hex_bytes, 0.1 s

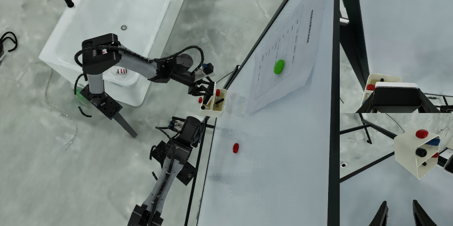R 136 934 194, 50 74 46, 19 -61 77, 38. L 173 845 347, 90 36 -25, -17 -25 -95, 54. Camera 1976, 0 96 27, 100 0 0

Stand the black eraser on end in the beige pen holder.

8008008008008008009A07E17F87F48167FA855DB4
